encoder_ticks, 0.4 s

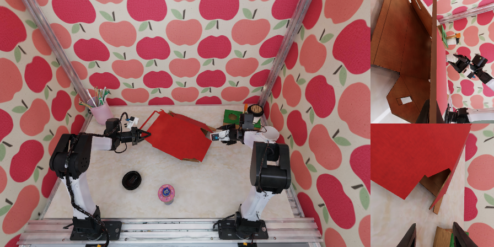R joints -7 101 61 -12 -37 -102, 435 -254 98, 55 54 -64, 72 8 69, 45. L joints -3 116 59 24 65 -45, 429 125 103, 29 -93 -24, -18 -30 94, 3. Camera -139 -82 861, 65 1 -76, -1 -100 -2
1973,3195,2740,1908,1629,890,45,2011,3365,2717,2317,2791,1537,3

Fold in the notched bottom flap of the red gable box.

1976,3252,2726,1995,1622,885,45,2012,3364,2711,2318,2792,1539,0
